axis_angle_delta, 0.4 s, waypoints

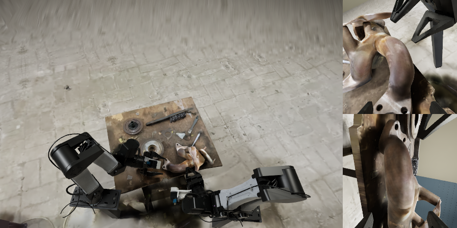R 123 -96 63, 85 38 -36, 32 17 93, 64. L 155 30 51, 5 -91 -40, -93 10 -34, 66. Camera -190 -24 977, 57 3 -82, 7 -100 2

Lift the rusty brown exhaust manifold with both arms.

right position: 0.2 0.0 -0.2; rotation: -0.94 -0.35 0.03 0.9; gripper: 6.3
left position: 0.0 -0.3 0.4; rotation: -0.48 -0.85 -0.22 2.6; gripper: 6.5
